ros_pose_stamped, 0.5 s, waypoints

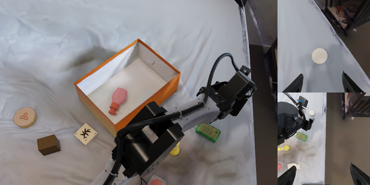R 276 -275 323, 48 0 -88, 2 -100 1, 92. L 482 -174 60, 63 -33 -70, -47 -88 -1, 65. Camera -13 50 815, 51 9 -85, 17 -98 0
right_pose: {position: {x: 0.2758, y: -0.2746, z: 0.3225}, orientation: {x: 0.968, y: 0.011, z: 0.249, w: 0.002}}
right_gripper: {position: 0.0918}
left_pose: {position: {x: 0.4815, y: -0.1745, z: 0.0597}, orientation: {x: 0.894, y: -0.227, z: 0.377, w: 0.090}}
left_gripper: {position: 0.0651}

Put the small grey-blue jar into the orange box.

right_pose: {position: {x: 0.2758, y: -0.2746, z: 0.3226}, orientation: {x: 0.968, y: 0.011, z: 0.249, w: 0.002}}
left_pose: {position: {x: 0.4913, y: -0.1755, z: 0.0730}, orientation: {x: 0.907, y: -0.118, z: 0.402, w: 0.048}}
left_gripper: {position: 0.0647}
